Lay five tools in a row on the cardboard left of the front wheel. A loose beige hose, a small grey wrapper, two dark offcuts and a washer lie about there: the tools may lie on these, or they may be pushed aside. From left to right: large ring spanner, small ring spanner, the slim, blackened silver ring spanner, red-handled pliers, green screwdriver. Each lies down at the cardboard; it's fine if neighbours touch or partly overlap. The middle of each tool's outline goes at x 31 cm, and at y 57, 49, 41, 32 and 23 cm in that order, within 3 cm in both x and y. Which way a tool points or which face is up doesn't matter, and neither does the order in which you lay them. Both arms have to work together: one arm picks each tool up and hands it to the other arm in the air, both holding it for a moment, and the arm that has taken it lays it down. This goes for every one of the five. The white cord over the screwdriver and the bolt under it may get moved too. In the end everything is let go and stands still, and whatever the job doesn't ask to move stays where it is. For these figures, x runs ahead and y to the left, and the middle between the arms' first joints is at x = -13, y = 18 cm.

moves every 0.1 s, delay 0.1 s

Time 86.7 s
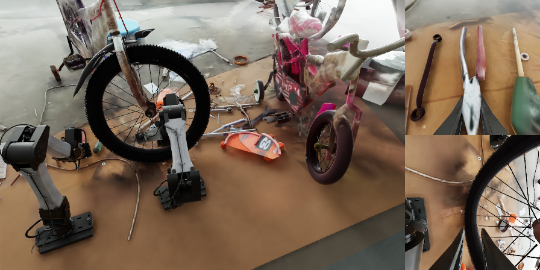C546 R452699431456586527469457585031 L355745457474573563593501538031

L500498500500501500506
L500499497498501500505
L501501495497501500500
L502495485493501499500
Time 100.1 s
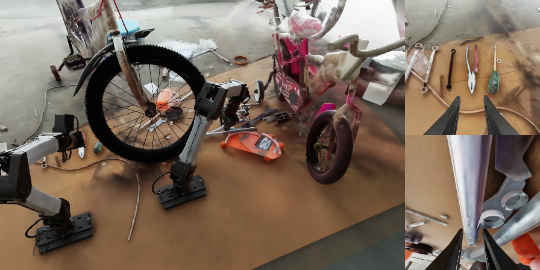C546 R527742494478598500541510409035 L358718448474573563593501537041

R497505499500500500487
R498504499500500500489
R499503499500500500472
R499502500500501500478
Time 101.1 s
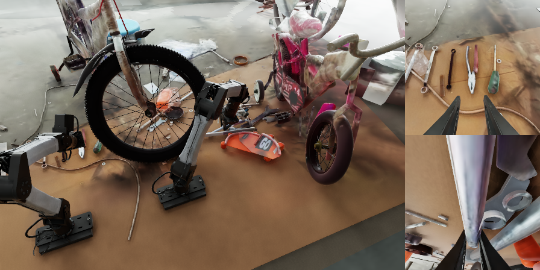C546 R526743494478598500540509409022 L358718448474573563593501537041

R487501509500503500490
R486501508
R488501506500501501509
R490501505
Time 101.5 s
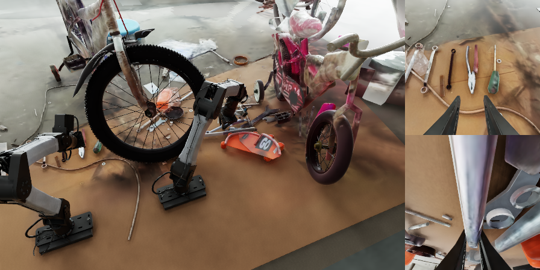C546 R525743496479598501538509408022 L358718448474573563593501537041

R491501504500501501514
R491502504500501501509
R491499501499500502510
R494496498498501502500
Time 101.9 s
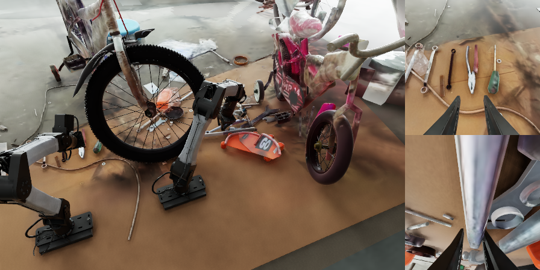C546 R523744496478598500538509408033 L358718448474573563593501537041

R495482493496501503500
R495468488494500504500
R503455491496500502500
R511448495499500501500
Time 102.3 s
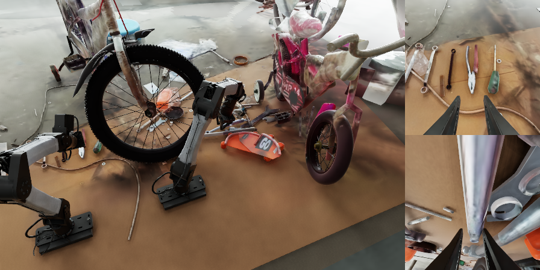C546 R522740495476597498538508408036 L358718448474573563593501537041

R515456498501500499500
R519466499502500498500
R512482495
R505492494
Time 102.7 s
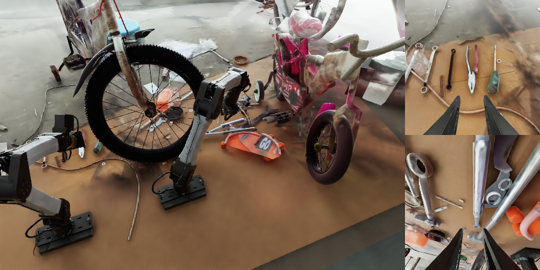C546 R527727498479598503537511408036 L358718448474573563593501537041

R500498493497499501500
R500499495
R501498496
R501498497
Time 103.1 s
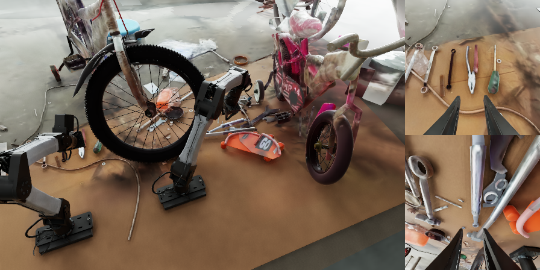C546 R527727497478598502537511408036 L358718448474573563593501537041

R502498497
R502498499
R502498499
hold
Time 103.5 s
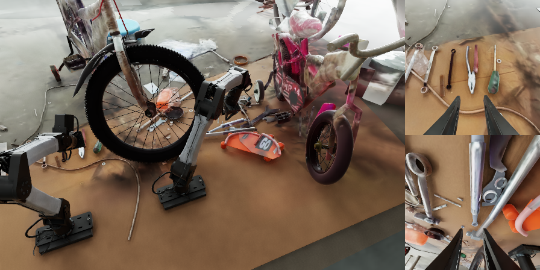C546 R527726497477597501538510408036 L358718448474573563593501537041

hold
hold
hold
hold
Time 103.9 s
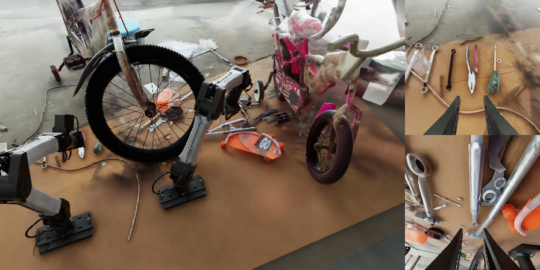C546 R527726496477597501538510408036 L358718448474573563593501537041

hold
hold
hold
hold
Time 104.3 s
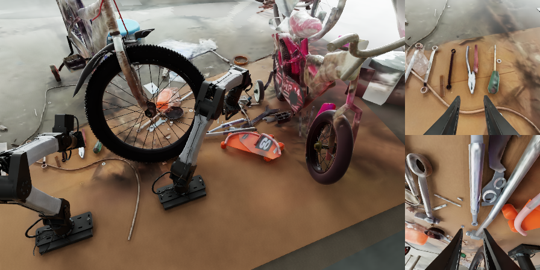C546 R527726496477597501538510408036 L358718448474573563593501537041

hold
hold
hold
hold
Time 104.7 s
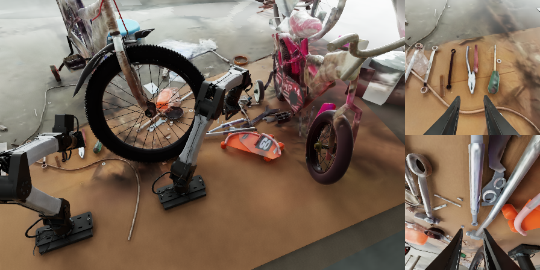C546 R527726496477597501538510408036 L358718448474573563593501537041

hold
hold
hold
hold
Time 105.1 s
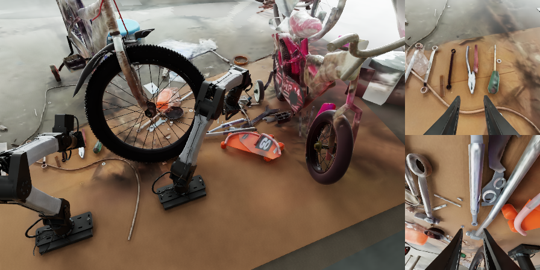C546 R527726496477597501538510408036 L358718448474573563593501537041

done
